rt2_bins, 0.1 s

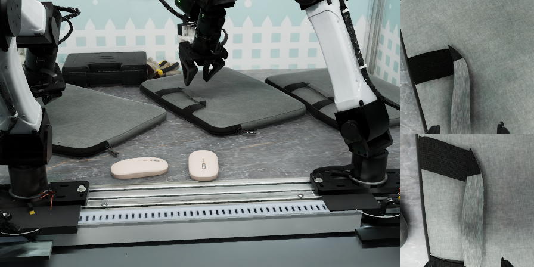R 394 -19 92, 36 17 -92, 41 -91 -1, 46. L 275 344 87, 56 29 -78, 45 -89 -1, 44. Camera -865 74 502, 91 -7 -40, -8 -100 0

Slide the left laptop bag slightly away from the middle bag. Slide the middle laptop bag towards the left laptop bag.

0 132 131 120 128 128 128 131 130 131 120 128 129 130 131
